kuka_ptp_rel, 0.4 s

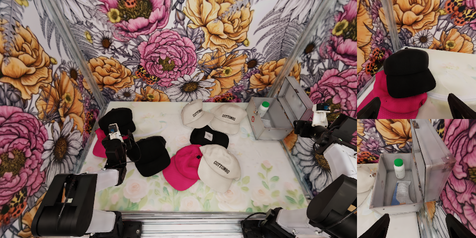R joints -38 82 61 -10 -21 -17, 377 -521 240, 85 -21 -49, -20 -98 8, 76. L joints -1 84 21 50 -18 -3, 387 350 147, 93 29 -22, 30 -95 -2, 93. Camera -61 58 795, 64 -1 -76, -1 -100 0

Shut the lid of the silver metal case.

R: PTP_REL {A1 -2.49, A2 2.41, A3 0.38, A4 4.46, A5 -2.44, A6 -0.09}
R: GRIP(76.3)
